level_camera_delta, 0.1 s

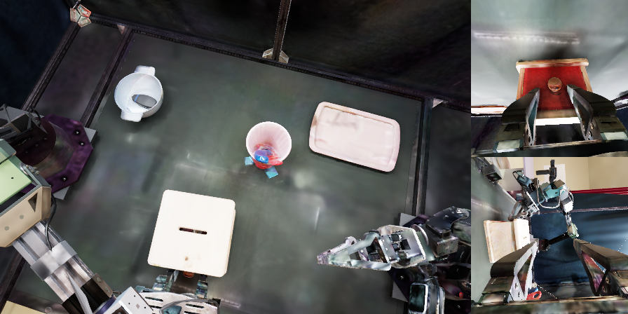R 146 497 3, -97 1 -24, -1 -100 0, 58. L -93 650 -22, 8 88 47, -99 2 14, 42. Camera 723, 0 94 33, 100 0 0

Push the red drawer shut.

R500500500500500500499 L494476464493501501509
